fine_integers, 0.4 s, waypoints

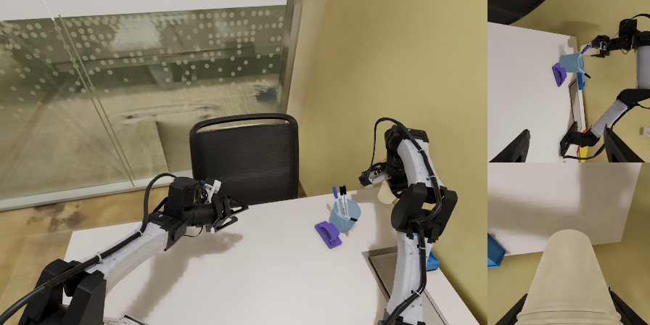R 462 -492 108, 0 -34 -94, 100 -1 0, 71. L 303 64 190, 30 -88 -37, -6 -40 91, 69. Camera -109 52 817, 70 -1 -71, -1 -100 0
46247,-49225,10791,20401,20297,-3602,7063,30298,6386,18963,19603,1309,3410,6913

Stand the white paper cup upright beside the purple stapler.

37402,-48804,18272,20369,20328,-3676,6930,30301,6371,18941,19598,1299,3411,6982
